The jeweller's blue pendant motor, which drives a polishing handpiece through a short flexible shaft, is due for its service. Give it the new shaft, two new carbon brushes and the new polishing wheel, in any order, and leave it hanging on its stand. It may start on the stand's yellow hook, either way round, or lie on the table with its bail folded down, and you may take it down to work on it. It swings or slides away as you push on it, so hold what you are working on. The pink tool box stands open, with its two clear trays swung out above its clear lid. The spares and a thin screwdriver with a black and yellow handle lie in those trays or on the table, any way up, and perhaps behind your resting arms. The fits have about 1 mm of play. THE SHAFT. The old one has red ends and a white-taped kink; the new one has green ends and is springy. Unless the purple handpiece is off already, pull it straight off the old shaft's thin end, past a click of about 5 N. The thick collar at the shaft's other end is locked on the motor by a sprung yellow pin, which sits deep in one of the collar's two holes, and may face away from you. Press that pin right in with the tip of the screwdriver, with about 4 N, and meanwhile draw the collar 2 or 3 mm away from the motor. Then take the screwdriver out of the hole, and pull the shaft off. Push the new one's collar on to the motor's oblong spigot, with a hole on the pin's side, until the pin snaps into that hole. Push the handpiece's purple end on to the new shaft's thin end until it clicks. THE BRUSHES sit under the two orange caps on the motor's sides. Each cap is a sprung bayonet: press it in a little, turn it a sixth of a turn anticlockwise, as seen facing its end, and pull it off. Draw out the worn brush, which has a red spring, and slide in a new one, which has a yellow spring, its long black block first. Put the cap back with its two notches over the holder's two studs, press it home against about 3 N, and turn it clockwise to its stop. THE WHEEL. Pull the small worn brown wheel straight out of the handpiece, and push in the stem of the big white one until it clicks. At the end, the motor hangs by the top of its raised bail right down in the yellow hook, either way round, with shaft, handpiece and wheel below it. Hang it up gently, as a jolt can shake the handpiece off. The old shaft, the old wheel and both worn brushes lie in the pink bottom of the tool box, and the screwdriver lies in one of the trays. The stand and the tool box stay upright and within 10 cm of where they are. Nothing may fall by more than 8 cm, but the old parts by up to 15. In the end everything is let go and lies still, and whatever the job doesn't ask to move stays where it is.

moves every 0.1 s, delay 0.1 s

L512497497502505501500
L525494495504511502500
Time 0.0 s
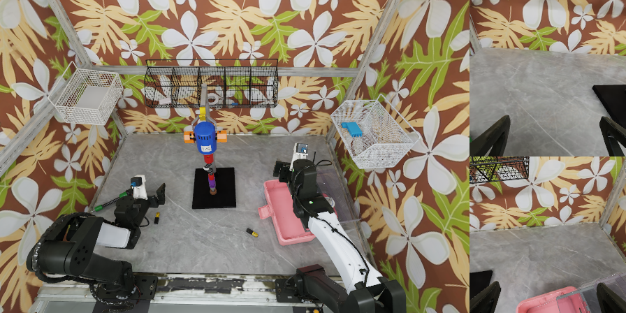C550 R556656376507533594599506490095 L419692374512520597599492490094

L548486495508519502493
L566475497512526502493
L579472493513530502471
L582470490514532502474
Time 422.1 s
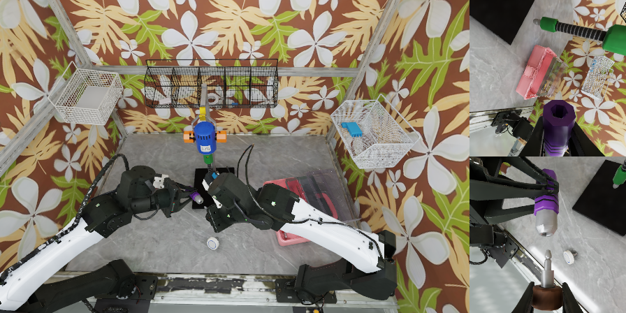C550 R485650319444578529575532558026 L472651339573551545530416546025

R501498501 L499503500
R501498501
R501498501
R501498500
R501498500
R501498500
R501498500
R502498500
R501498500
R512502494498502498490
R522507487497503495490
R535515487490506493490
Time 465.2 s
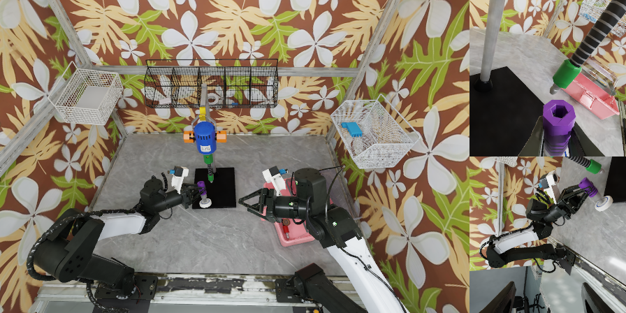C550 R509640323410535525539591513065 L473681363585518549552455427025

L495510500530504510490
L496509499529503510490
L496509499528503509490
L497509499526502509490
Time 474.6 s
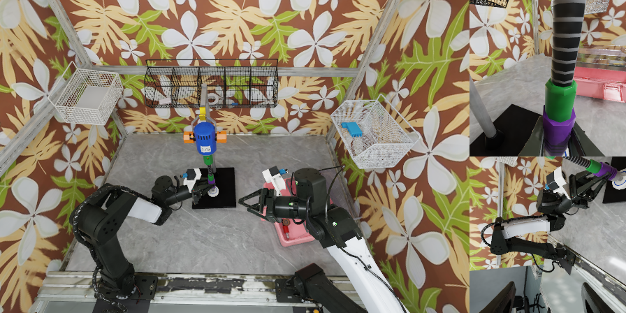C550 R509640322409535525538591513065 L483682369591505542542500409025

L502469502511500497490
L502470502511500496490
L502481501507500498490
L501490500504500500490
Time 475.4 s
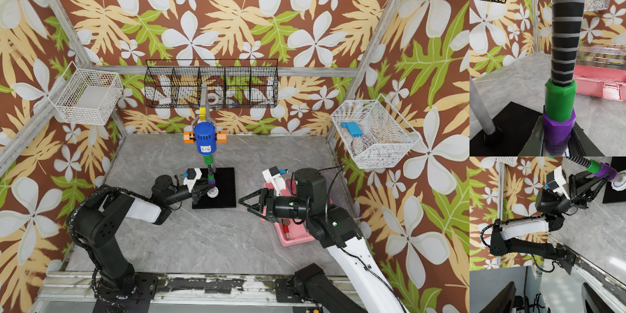C550 R509640322409535525538591513065 L483682369591507542542499409025

L500513498495500503490
L500515498495500503490
L500512498498500502490
L500508499501500501490
L500507499
L501506500
L501507500
L501507500
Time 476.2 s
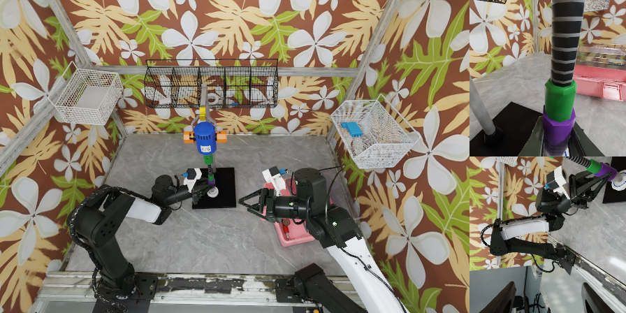C550 R509640322409535525538591513065 L483682369591507542542499409025

L501506500
L500507500
L500506500
L501506500
L501507500
L501507500
L501507500
L501506500
L501506500
L500506500
L500506500
L500506500499500501523
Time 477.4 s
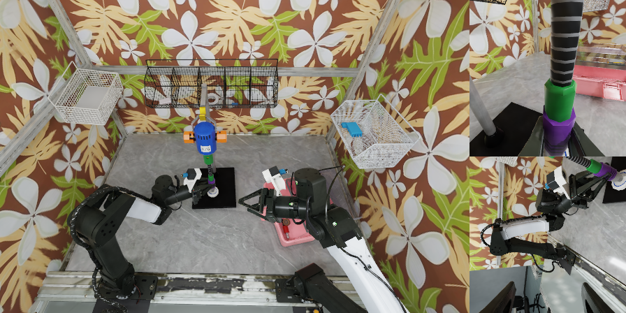C550 R509640322409535525538591513065 L483682369591507542542500409025

L501506499499500501523
L501507499499500501517
L500508499
L500509500
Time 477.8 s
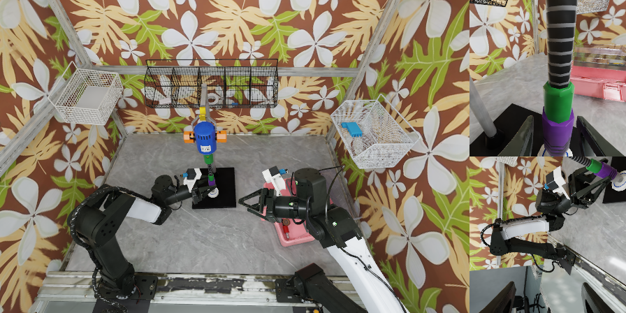C550 R509640322409535525538591513065 L483681369591506542542501409046

L500509499
L501510499
L501510498
L493507491499501501500
L484505484501503501500
L472508477499503502500
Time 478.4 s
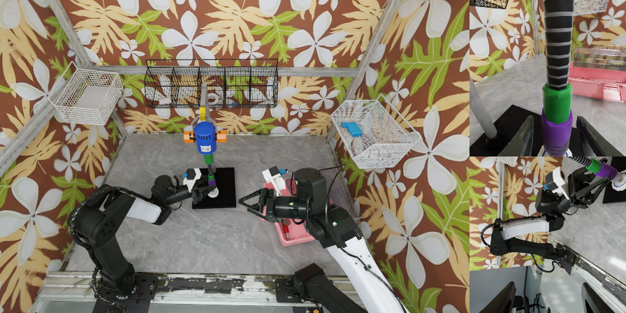C550 R509640322409535525538591513065 L482682369591505541541501409046

L468507476498503503500
L477503479498503502500
L482506481497503502500
L484512482494503502500
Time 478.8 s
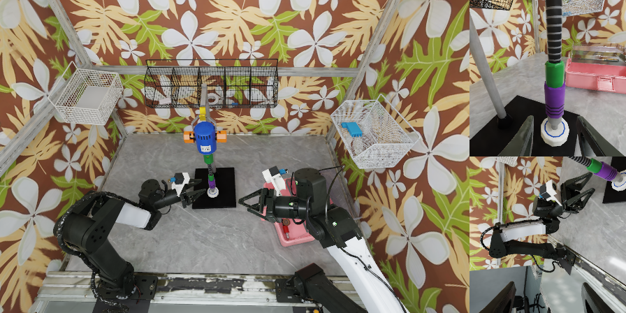C550 R509640322409535525538591513065 L473681365591505542542503409046

L482515483493502503500
L486513486493501502500
L489511487494501502500
L491511489494501502500
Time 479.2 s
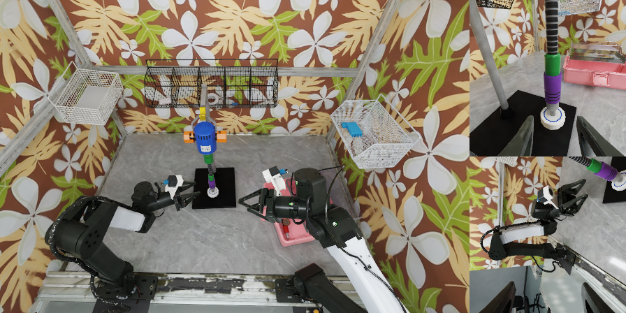C550 R509640322409535525538591513065 L467681362591506541541502409046

L490511491494500502500
L494507495496499501500
L497505498497499500500
L499506498497500500500
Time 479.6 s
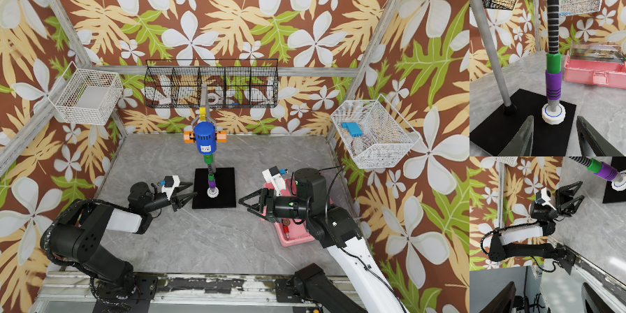C550 R509640322409535525538591513065 L465681361591506542542502409046

L499506498497500500500
L499507498496500501500
L500508498496500501500
L499508498496500501500
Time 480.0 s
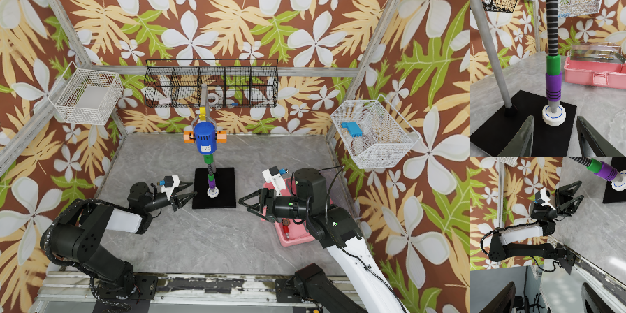C550 R509640322409535525538591513065 L465680361591505542542503409046

L499508498496500501500
L499508498496500501500
L499508498495500501500
L499508498496500501500
L500508498496500501500
L500507498496500501500
L500507498496500501500
L500507498496500501500
L500507498496500501500
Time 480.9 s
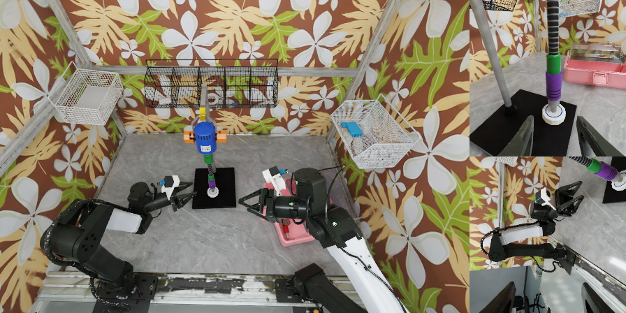C550 R509640322409535525538591513065 L465681361591506542542502409046

L500507498496500501500
L500506498
L500505498
L500504498
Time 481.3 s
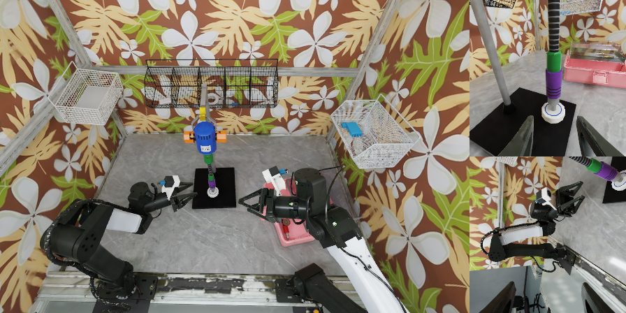C550 R509640322409535525538591513065 L465681361591507542542501409046

L500503498
L500502498
hold
hold
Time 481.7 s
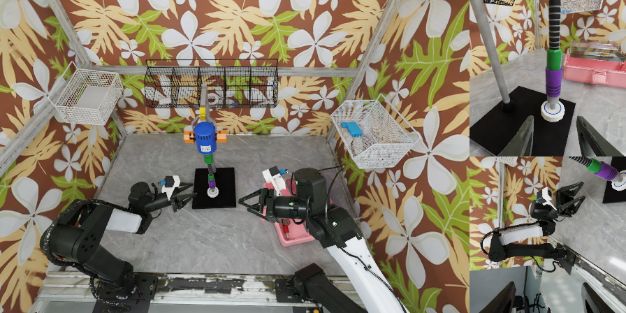C550 R509640322409535525538591513065 L465682361591508542542500409046

L500502499
hold
hold
hold
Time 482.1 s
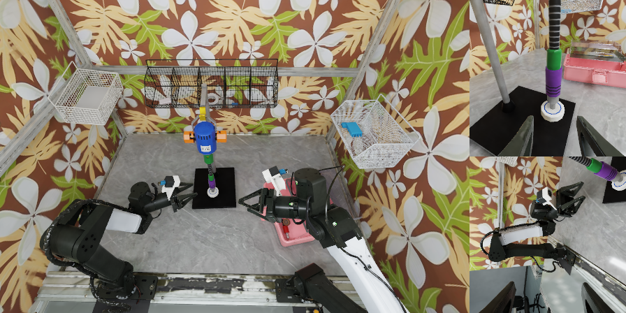C550 R509640322409535525538591513065 L465682361591508542542500409046

hold
hold
hold
hold
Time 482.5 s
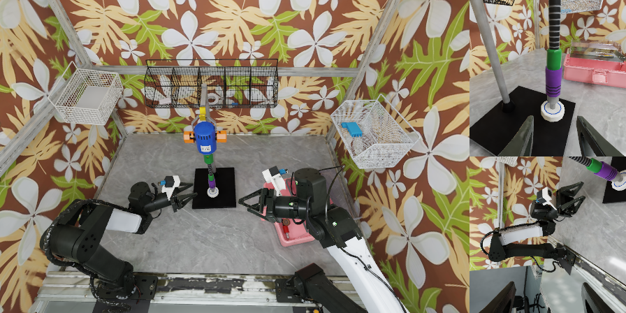C550 R509640322409535525538591513065 L465682361591508542542500409046

hold
hold
hold
hold
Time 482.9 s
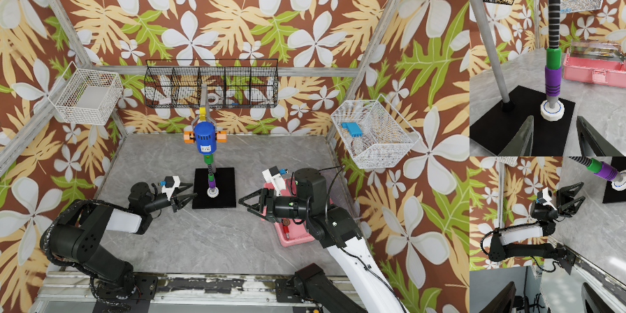C550 R509640322409535525538591513065 L465682361591508542542500409046

done
